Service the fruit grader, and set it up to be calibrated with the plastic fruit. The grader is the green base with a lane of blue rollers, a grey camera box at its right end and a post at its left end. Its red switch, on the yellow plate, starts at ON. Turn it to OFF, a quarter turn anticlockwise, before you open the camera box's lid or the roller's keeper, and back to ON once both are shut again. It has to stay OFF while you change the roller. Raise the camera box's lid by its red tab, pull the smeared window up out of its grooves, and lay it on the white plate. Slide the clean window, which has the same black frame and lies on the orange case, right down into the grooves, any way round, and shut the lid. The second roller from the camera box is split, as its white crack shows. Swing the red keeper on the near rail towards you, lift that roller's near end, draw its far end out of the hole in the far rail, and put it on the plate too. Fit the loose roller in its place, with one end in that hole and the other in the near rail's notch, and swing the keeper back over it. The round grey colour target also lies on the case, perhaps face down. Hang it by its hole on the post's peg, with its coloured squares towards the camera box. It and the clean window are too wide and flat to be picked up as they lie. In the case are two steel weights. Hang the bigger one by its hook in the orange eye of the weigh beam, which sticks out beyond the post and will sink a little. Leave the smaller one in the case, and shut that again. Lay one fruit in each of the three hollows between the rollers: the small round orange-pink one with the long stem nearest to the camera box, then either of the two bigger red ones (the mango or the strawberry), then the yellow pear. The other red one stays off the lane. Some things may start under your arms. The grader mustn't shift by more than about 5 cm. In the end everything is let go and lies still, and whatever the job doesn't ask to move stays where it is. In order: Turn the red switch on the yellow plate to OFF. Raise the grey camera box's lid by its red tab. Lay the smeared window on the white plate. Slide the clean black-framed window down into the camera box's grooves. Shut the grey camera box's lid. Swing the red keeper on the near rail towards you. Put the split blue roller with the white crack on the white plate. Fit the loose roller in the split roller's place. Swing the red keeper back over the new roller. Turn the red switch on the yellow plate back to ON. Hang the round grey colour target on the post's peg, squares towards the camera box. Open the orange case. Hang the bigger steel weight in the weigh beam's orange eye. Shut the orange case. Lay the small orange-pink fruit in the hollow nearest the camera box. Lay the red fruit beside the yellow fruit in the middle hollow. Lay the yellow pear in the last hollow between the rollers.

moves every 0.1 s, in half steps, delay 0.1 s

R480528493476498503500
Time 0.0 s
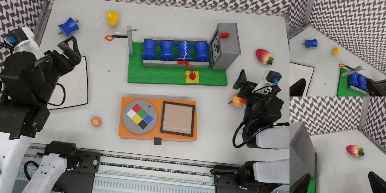C570 R604670338526517595596504472093 L442627334507534594584447513092

R461554487451498505500
R441544491445496505500
R437532496445496505500
R441540491441498504460
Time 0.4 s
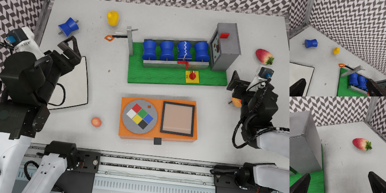C570 R596672339521531593597502478093 L442627334507534594584447513092

R444546485436498503460
R442540484436498503460
R441534483439498503467
R442530481442498502477
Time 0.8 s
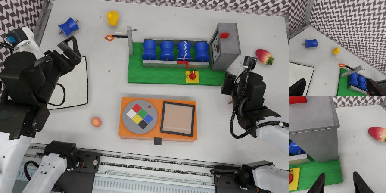C570 R583675341513554583599500484037 L442627334507534594584447513092

R442536478441498501493
R443538477439498500500
R440532477439496500500
R436530476439494503500
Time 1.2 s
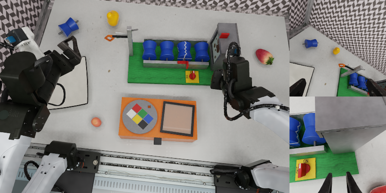C570 R572677342509573567599498489022 L442627334507534594584447513092

R436528473439492503500
R434526472439492503500
R434524472439492503500
R438520480448492502500
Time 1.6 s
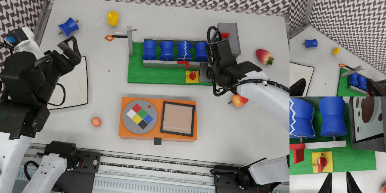C570 R560680343504588548600498495022 L442627334507534594584447513092

R442516487455494503500
R466514481467496501500
R487510475477500499500
R502508470483500495500
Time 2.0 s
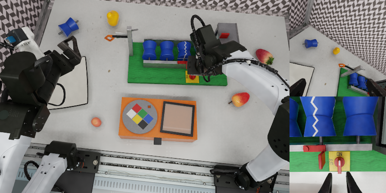C570 R550681345500594533600501499022 L442627334507534594584447513092

R504506477487502497500
R503502484491500498500
R501502487493500496500
R501502490494500498500
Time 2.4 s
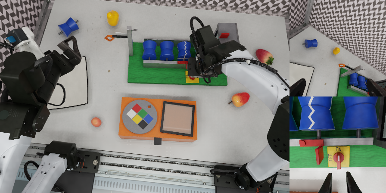C570 R551682343500596529600500499022 L442627334507534594584447513092

R500502494
R503504497
hold
hold
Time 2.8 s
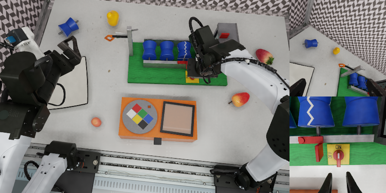C570 R551682342501596527600499499022 L442627334507534594584447513092

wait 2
R499518513504500501500
R499538523507502504500
R502558523506502502500
R504572514500500500500
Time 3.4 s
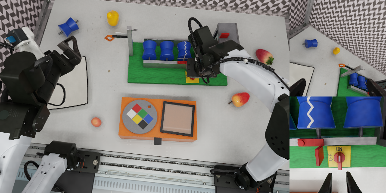C570 R550685343501596527600499499022 L442627334507534594584447513092

R505554507
R503528508
R502508507
R503504505
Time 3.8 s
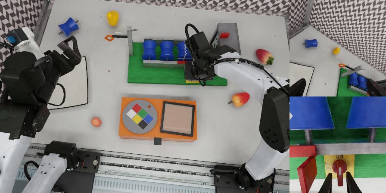C570 R550692343502597526600499499022 L442628334507534594584447513092

R505504504
R506504502
R504504501503500500478
R503502500503500500478
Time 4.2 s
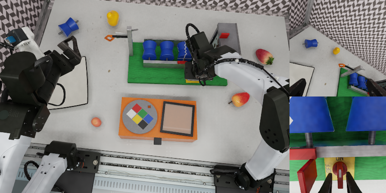C570 R550693344501596527600499498015 L442628334507534594584447513092

R500498500503498500493
R500498500503500500493
R500500500503500500493
R497498500501468498493
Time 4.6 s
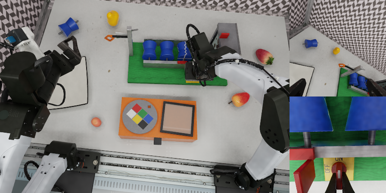C570 R551693344501596527600499499008 L442628334507534594584447513092

R493500499501434498493
R494500498500408497493
R495500493500396497493
R495500493500390497493
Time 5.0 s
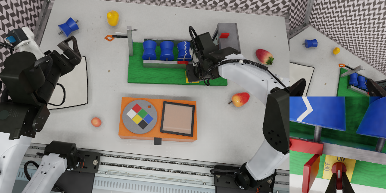C570 R550693344494596527597499525008 L442628334507534594584447513092

R497500492500386497493
R496500489500386497493
R498500487498384496493
R499500486497384495493
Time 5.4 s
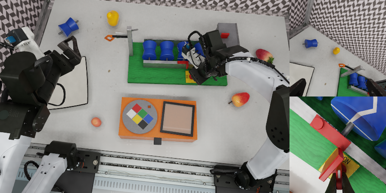C570 R550693344481596522573499568008 L442628334507534594584447513092

R500500484497384495493
R501500487497386495493
R501500490497388495493
R500498494498404493493
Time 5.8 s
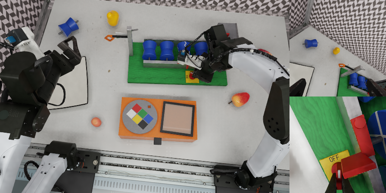C570 R549693343472596510530499595008 L442628334507534594584447513092

R500498500500420494493
R500498500501448496493
R500498500501468496493
R500498500501476496493
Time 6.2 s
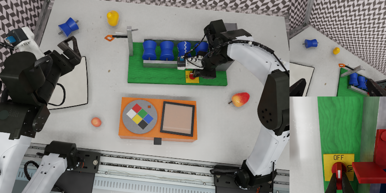C570 R549693343471596501500499600008 L442628334507534594584447513092

R500498500501476496493
R502498501501476496493
R502498501503476497493
R502498501503478497493
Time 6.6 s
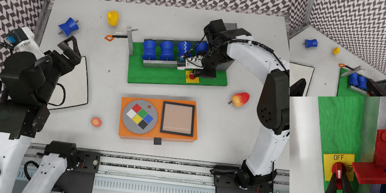C570 R549693342472596499500500600008 L442628334507534594584447513092

R502498501504480498493
R500498500504486498514
R498498499506492500513
R497498500504498498511
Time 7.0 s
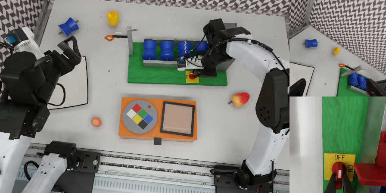C570 R550693343473596499492499600015 L442628334507534594584447513092

R497500495499510502500
R495500490495516503500
R494498489495518503500
R494498489493518505500
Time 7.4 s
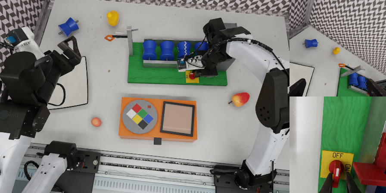C570 R550693344474597500486496599021 L442628334507534594584447513092

R494498489495518503500
R495498490495518503500
R494494492495514503500
R495492496496512505500
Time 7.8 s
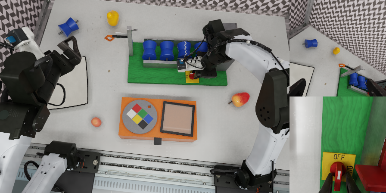C570 R550694343474597500490498599021 L442628334507534594584447513092

R495490496497508503500
R497492497
R497494497
R498498496
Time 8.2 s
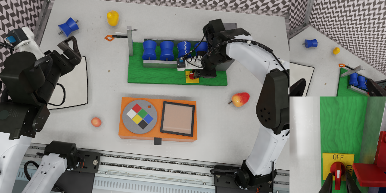C570 R550693343473596500495498600021 L442628334507534594584447513092

hold
hold
hold
hold
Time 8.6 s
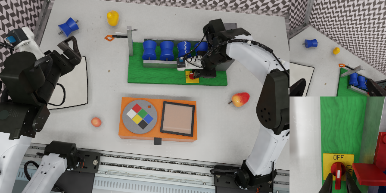C570 R549693343473596500495498600021 L442628334507534594584447513092

hold
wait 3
R499474502502510501500
R497446503502520501500
R493418517511540509500
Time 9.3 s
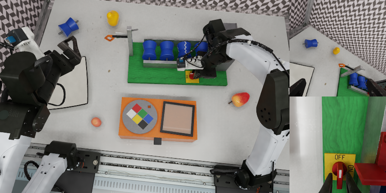C570 R549692342473596500496499600021 L442628334507534594584447513092

R489400533522558517500
R487396542533576523500
R487406542537590530500
R490418547542598534500
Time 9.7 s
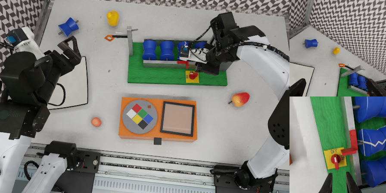C570 R548677344469594516522490597021 L442628334507534594584447513092

R498420560546604535500
R512420574552608538529
R525414583556610539529
R540414588558610540516
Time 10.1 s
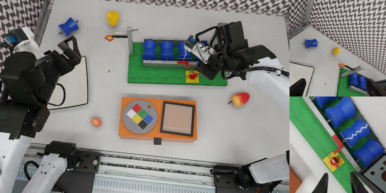C570 R548668345471585545563482575042 L442628334507534594584447513092

R551412590561612540500
R565416589562612541500
R579420585564612543500
R591426582564608540500
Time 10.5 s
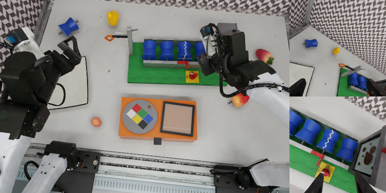C570 R555662352489571570592482533050 L442628334507534594584447513092

R599428578563604537500
R585434569556588530500
R574448562547574525500
R551466548535552517500
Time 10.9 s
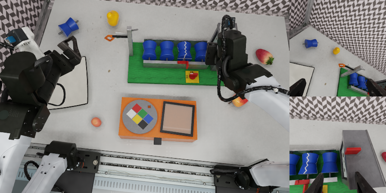C570 R566656360513556582599492490050 L442628334507534594584447513092

R537468540528536511500
R526462534526524507500
R519462533524518505500
R518464531523516504500
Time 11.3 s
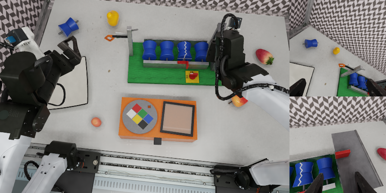C570 R570656361521553582597496478050 L442628334507534594584447513092

R518466531520516504500
R515470529519514503500
R507472522516508503500
R502478513513504503500
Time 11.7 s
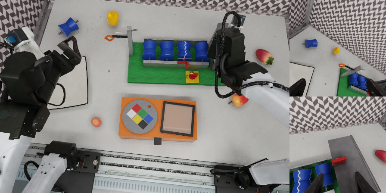C570 R572654364526549583596497472050 L442628334507534594584447513092

R499484507509502502500
R499492504
hold
hold
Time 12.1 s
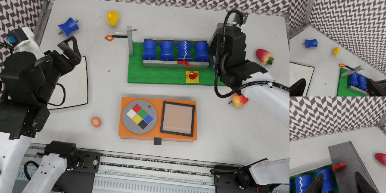C570 R572651365527545585595500470050 L442628334507534594584447513092

hold
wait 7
R502514515
R505522534500496500500
R510534543500498500500
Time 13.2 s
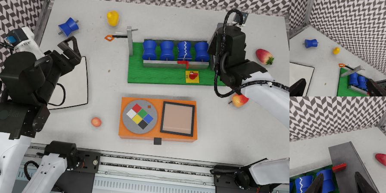C570 R572652366527545585595500470050 L442628334507534594584447513092

R511538545500498500500
R505520531
R498500520503494500500
R495490509504494501500
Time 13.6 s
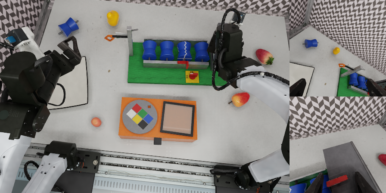C570 R575659371528547584595499468050 L442628334507534594584447513092

R495492506
R496494505
R497494503
R497496503
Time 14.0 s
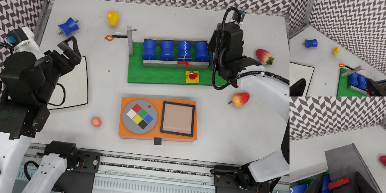C570 R574658372527546585595500470050 L442628334507534594584447513092

hold
R500498500500500500460
R501500498500500500460
R501500498500500500469
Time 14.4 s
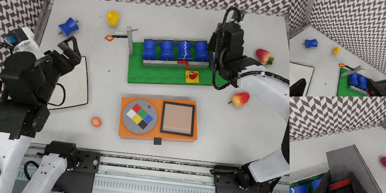C570 R574658372527545585596500470030 L442628334507534594584447513092

R498500499500500500473
R498500499500500500473
R498500499500500500473
R493496499499496528490
R489492498497492556490
R494478498497492580490
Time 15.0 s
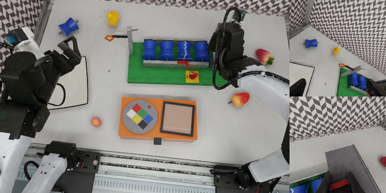C570 R575657372525546585595503470028 L442628334507534594584447513092

R497470497496492592490
R501470498496490595490
R504468498499490595490
R508468499501490594490
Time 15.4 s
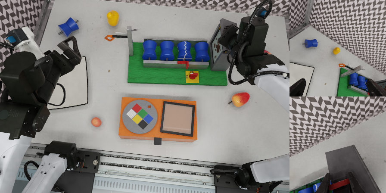C570 R577653372504551586586542470028 L442628334507534594584447513092

R510468501502488592490
R514470502503488590490
R516468500506488590490
R520470502507490589490
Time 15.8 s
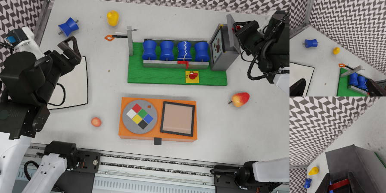C570 R582650372480548585558576470028 L442628334507534594584447513092

R523470501509490587490
R526478501508492584490
R531484501507494580490
R528488501509496569490
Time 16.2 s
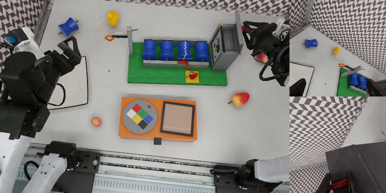C570 R587649372462535585520593471028 L442628334507534594584447513092

R527490500507496559490
R527500500506498548490
R527510500503500540490
R520508499503500527490
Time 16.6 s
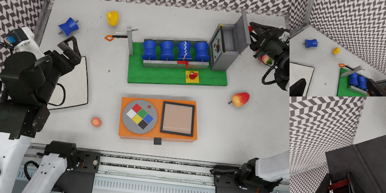C570 R591650372453522585491595471028 L442628334507534594584447513092

R514506499504500514490
R511504499
R511504499
R508504499
